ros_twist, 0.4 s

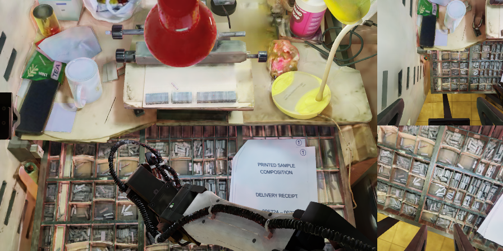R 218 1 40, 41 16 -90, 32 -95 -2, 33. L 273 271 310, 45 0 -89, 0 -100 0, 94. Camera -36 -48 824, 49 -1 -87, -1 -100 0

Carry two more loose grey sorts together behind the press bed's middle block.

right_twist: {linear: {x: -0.047, y: 0.039, z: -0.199}, angular: {x: -0.21, y: 0.47, z: -0.34}}
right_gripper: {position: 0.033}
left_twist: {linear: {x: 0.000, y: 0.000, z: 0.000}, angular: {x: 0.00, y: 0.00, z: 0.00}}
left_gripper: {position: 0.094}
